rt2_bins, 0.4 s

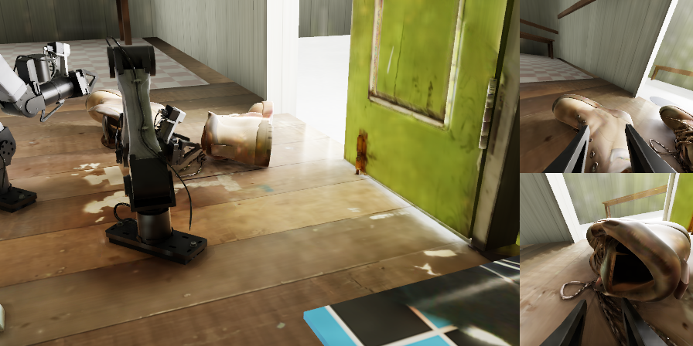R 409 -30 53, 93 -36 -10, -37 -91 -17, 46. L 355 266 217, 99 9 8, 7 -98 20, 48. Camera -659 -795 493, 82 42 -38, 46 -89 0

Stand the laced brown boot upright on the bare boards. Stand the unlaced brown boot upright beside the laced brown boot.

0 128 128 128 128 128 128 129 124 123 123 74 126 146 121
